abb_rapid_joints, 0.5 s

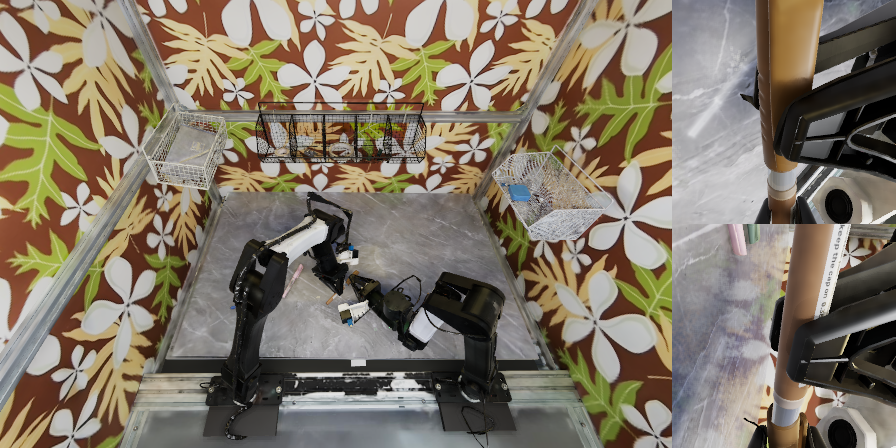R joints 52 112 23 81 13 -92, 289 2 97, 78 61 -14, 7 15 99, 16. L joints -32 121 97 -82 31 15, 250 53 102, -45 -30 -84, -55 -65 53, 10. Camera -119 67 884, 63 -1 -78, -1 -100 0
T_ROB_R: MoveAbsJ [51.9,112.2,23.4,81.1,13.3,-92.3], vmax, fine, tool0;
T_ROB_R: g_MoveTo 16.0;
T_ROB_L: MoveAbsJ [-32.0,120.7,97.4,-82.2,30.6,15.3], vmax, fine, tool0;
T_ROB_L: g_MoveTo 10.3;

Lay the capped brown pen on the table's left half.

T_ROB_R: MoveAbsJ [52.7,112.4,23.5,81.0,7.0,-90.2], vmax, fine, tool0;
T_ROB_R: g_MoveTo 0.0;
T_ROB_L: MoveAbsJ [-31.9,120.6,97.8,-75.2,32.0,15.1], vmax, fine, tool0;
T_ROB_L: g_MoveTo 0.0;
